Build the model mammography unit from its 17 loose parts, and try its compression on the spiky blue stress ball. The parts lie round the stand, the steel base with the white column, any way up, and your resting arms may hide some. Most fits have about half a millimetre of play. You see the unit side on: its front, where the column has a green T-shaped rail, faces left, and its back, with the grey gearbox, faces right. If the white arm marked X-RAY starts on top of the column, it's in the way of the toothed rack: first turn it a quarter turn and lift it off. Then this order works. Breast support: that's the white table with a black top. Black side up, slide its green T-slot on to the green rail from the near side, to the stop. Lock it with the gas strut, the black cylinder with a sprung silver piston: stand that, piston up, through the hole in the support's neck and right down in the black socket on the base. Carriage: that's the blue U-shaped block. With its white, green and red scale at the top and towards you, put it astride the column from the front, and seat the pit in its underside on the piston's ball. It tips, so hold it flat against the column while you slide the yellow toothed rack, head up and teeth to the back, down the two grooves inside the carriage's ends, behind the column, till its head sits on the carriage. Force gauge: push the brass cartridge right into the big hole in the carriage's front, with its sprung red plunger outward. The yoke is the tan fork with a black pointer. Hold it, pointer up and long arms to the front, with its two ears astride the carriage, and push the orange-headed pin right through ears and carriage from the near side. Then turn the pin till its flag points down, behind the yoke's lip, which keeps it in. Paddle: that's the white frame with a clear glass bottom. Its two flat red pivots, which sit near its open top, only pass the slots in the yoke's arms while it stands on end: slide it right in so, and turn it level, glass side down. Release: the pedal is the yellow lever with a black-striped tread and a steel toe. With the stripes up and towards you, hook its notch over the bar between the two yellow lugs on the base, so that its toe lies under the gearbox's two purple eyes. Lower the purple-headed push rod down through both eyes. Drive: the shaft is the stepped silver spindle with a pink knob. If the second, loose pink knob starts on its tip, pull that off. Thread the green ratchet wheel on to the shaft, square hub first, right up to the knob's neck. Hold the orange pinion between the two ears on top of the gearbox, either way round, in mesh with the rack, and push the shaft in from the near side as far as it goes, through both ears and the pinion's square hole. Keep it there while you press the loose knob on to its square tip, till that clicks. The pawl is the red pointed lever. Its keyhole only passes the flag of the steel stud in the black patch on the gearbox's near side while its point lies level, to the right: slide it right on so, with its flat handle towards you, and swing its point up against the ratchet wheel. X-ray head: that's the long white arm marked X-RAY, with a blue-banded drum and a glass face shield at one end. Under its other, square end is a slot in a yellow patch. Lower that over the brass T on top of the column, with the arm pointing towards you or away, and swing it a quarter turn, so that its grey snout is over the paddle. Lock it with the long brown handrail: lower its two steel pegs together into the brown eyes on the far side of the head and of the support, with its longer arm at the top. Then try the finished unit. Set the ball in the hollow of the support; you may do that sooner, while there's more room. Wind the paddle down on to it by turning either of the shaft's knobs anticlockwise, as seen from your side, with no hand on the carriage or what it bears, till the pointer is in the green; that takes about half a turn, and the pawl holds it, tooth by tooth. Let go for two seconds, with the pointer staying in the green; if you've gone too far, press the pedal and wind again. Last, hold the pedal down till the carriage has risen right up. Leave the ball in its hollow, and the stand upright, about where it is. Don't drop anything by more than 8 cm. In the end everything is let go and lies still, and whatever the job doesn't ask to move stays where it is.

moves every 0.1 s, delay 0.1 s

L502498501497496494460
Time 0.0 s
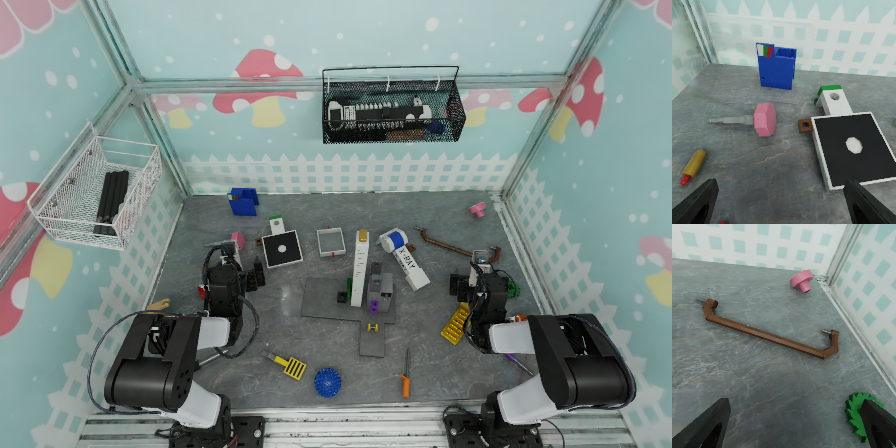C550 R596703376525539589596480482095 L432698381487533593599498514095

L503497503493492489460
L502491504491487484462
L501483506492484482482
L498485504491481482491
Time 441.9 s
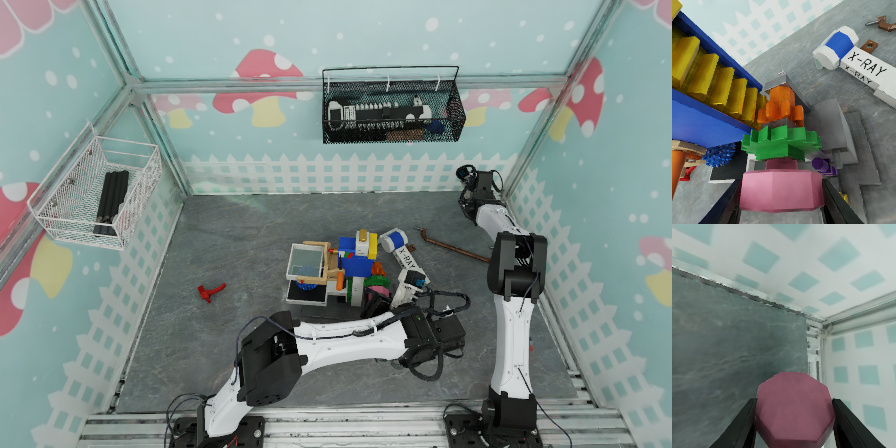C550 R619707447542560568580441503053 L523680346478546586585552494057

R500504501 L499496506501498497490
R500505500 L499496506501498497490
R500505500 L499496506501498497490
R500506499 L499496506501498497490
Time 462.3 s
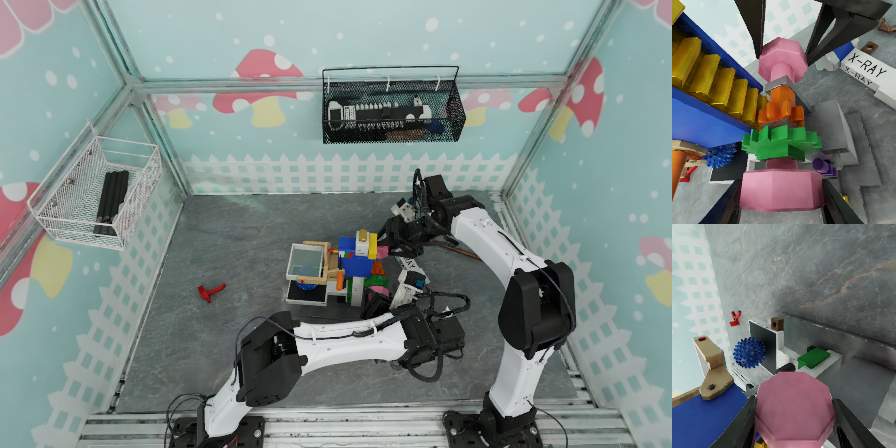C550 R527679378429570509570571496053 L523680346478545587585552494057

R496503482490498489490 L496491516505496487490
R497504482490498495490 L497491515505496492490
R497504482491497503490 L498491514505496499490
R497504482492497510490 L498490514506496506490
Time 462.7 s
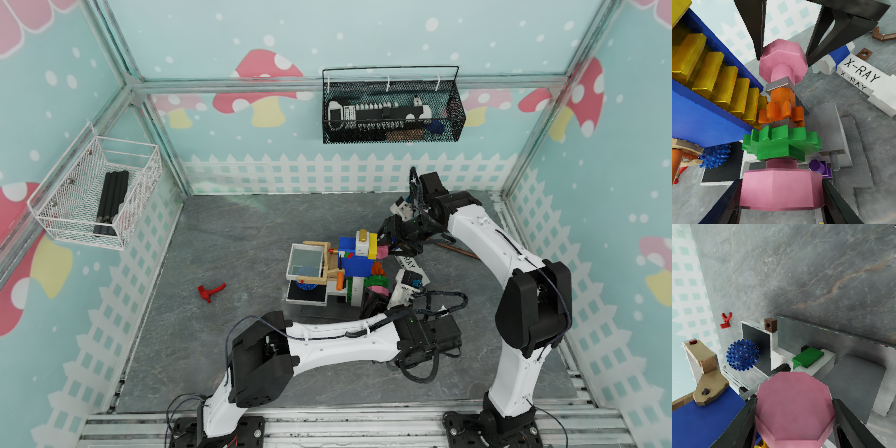C550 R527679378434575509574567495053 L523679346482546587588547494057

R497504482493497514490 L498490514507496511490
R497503482493496513490 L498490514507496512490
R496503482494496510490 L498490514508496510490
R496503482493496502490 L497490515508496502490
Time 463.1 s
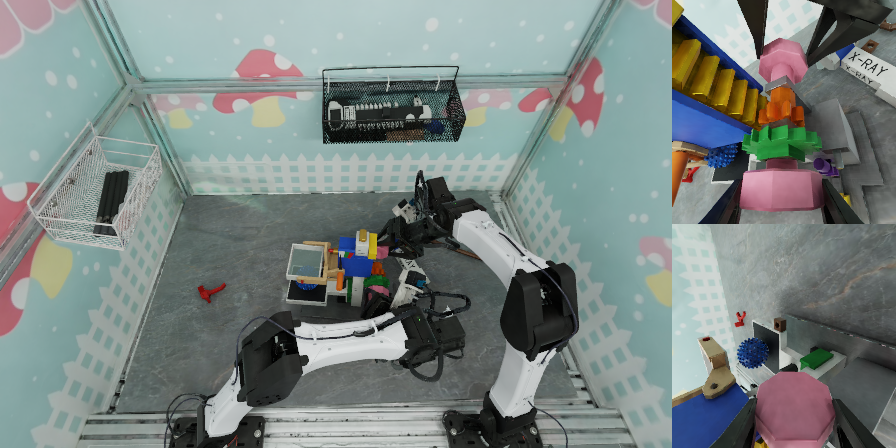C550 R527680378426566510566575495053 L523679346477545586584554494057

R495502481493496496490 L496491516507496496490
R496502482492496494490 L497491516507496494490
R496503482492496493490 L497491516507496493490
R496503482492496496490 L497491516507496494490
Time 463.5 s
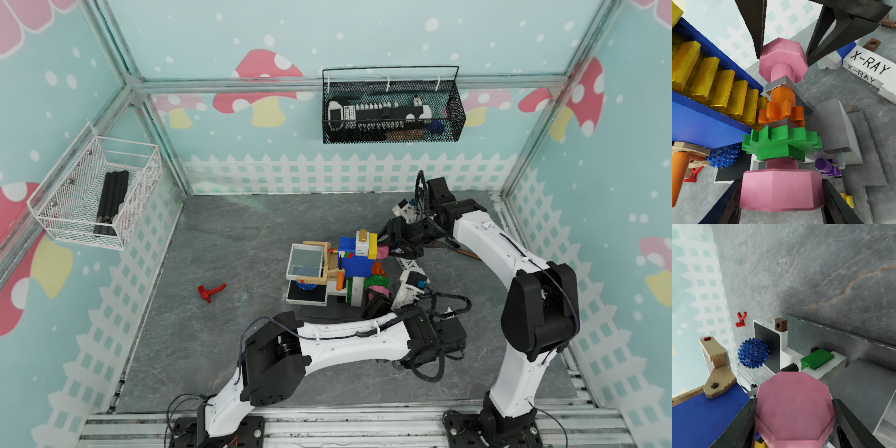C550 R527679378427567510567574496053 L523679346476544587583555494057

R496503482491496498490 L497490516507496494490
R496504482491496499490 L497490516506496495490
R496503482491496499490 L497490516506496495490
R496503482491496499490 L497491516506496495490
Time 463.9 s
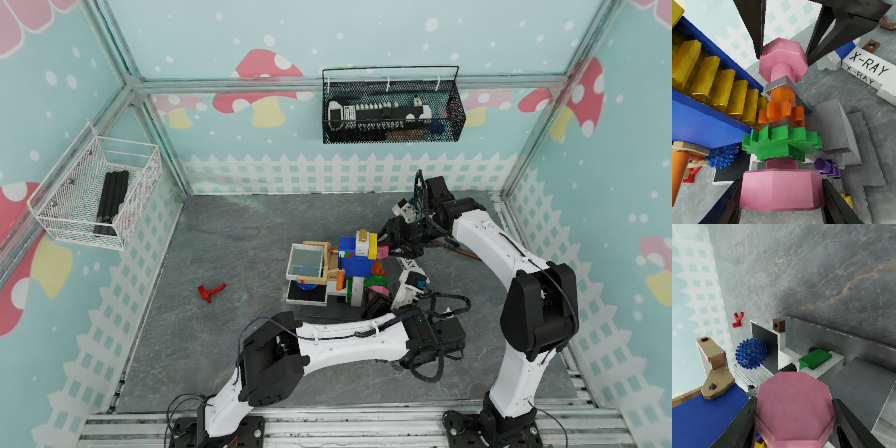C550 R527679378428568510568573496053 L523679346477544587584554494057

R496503482491496499490 L497490516506496495490
R496503482491496499490 L497490516506496495490
R496503482491496499490 L497490516506496495490
R496503482491496499490 L497490516506496495490
R496503482491496499490 L497490516506496495490
R496504482491496499490 L497490516506496495490
R496504482491496499490 L497490516506496496490
R496504482491496499490 L497491516506496496490
R496503484493497500490 L497492513506497497490
R497503487494498500490 L498493511505498498490
R496503484493498498490 L497492514506497495490
R496504481491498495490 L496490516506496492490
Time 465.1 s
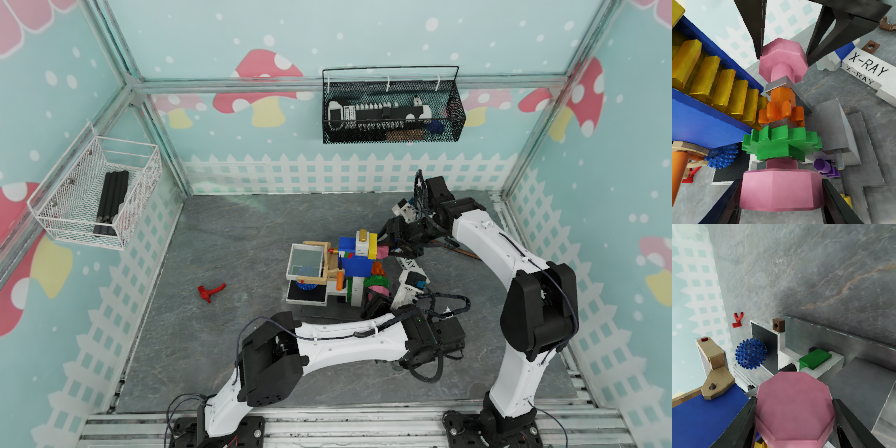C550 R527679378428569510569573496053 L523679346478544587584554494057

R496504482491498492490 L496490516506496489490
R496503482491498489490 L496491516505496487490
R496504482491497495490 L497491515505496492490
R497504482491497503490 L498490514505496499490
